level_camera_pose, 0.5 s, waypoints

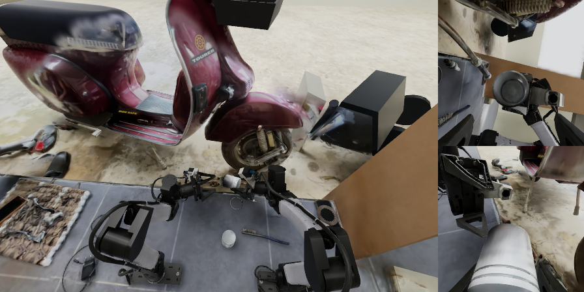R 76 696 419, -88 29 38, 38 -7 92, 58. L -24 695 415, 95 2 31, -3 -99 16, 85. Camera 1146, 0 74 68, 100 -1 0
R519674355412529538538493592058 L494674354595502531497401516085

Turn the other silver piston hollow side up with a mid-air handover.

R518670353410526536535491593017 L495673356595502531497401514086
